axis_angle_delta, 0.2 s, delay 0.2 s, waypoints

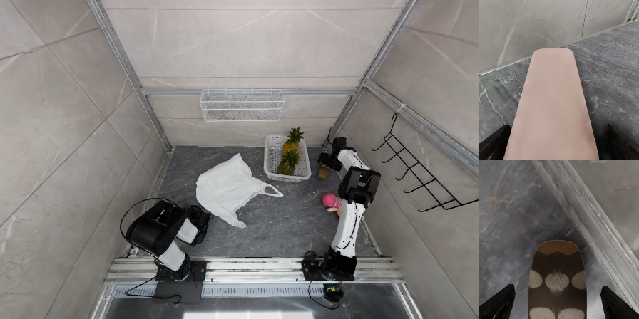R 549 -504 40, 36 -23 -90, -56 -83 -1, 85. L 225 379 17, 51 78 -36, 84 -55 -2, 92. Camera -50 64 802, 65 0 -76, 0 -100 0

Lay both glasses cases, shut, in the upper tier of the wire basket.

right position: -0.2 0.3 2.6; rotation: -0.51 -0.86 0.00 12.2; gripper: 8.5
left position: -0.3 0.3 -0.3; rotation: 0.72 -0.67 0.19 0.7; gripper: 9.3
